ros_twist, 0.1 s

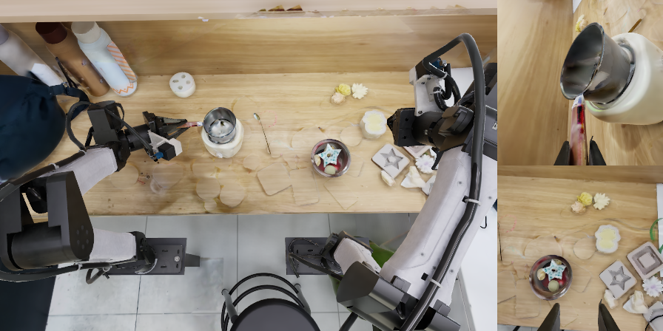R 257 -338 275, 58 4 -81, 7 -100 0, 29. L 332 142 124, 43 -86 -28, -55 -1 -84, 13. Camera -22 -38 796, 34 1 -94, 0 -100 -1

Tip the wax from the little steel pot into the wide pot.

right_twist: {linear: {x: 0.000, y: 0.000, z: 0.000}, angular: {x: 0.00, y: 0.00, z: 0.00}}
right_gripper: {position: 0.030}
left_twist: {linear: {x: 0.000, y: 0.003, z: -0.010}, angular: {x: 0.07, y: -0.01, z: 0.00}}
left_gripper: {position: 0.053}
